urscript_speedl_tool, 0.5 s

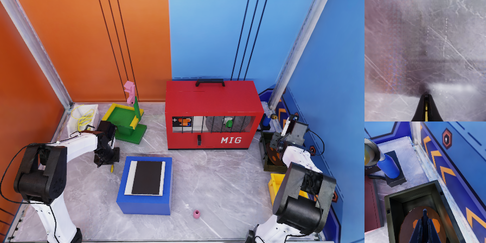R 431 743 535, 29 67 69, 92 0 -39, 9. L -313 857 489, -1 98 17, 100 0 7, 5. Camera 873, 0 76 65, 100 0 0

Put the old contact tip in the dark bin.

speedl(in_tool([-0.024, 0.000, 0.055, 0.01, -0.01, 0.00]), a=5) # right
rq_move(255) # right
speedl(in_tool([0.000, 0.000, 0.000, 0.00, 0.00, 0.00]), a=5) # left
rq_move(255) # left
